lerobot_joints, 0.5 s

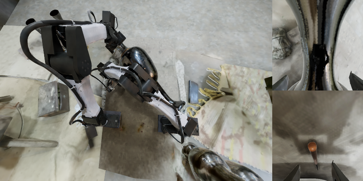R joints 57 157 121 -55 12 -86, 294 167 40, 15 -12 -98, 60 80 -1, 45. L joints -4 126 90 -26 1 -50, 522 191 179, 47 -4 -88, 64 -68 37, 92. Camera 50 1 709, 25 6 -97, 8 -100 -4
{"right_j1.pos": 57.2, "right_j2.pos": 157.3, "right_j3.pos": 120.7, "right_j4.pos": -55.3, "right_j5.pos": 11.7, "right_j6.pos": -85.8, "right_grip.pos": 49, "left_j1.pos": -3.7, "left_j2.pos": 125.9, "left_j3.pos": 90.2, "left_j4.pos": -26.4, "left_j5.pos": 1.1, "left_j6.pos": -50.3, "left_grip.pos": 100}

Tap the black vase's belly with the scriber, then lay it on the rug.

{"right_j1.pos": 57.6, "right_j2.pos": 159.4, "right_j3.pos": 119.6, "right_j4.pos": -53.1, "right_j5.pos": 12.5, "right_j6.pos": -85.8, "right_grip.pos": 48, "left_j1.pos": -3.9, "left_j2.pos": 128.0, "left_j3.pos": 91.1, "left_j4.pos": -25.4, "left_j5.pos": 0.8, "left_j6.pos": -49.8, "left_grip.pos": 100}
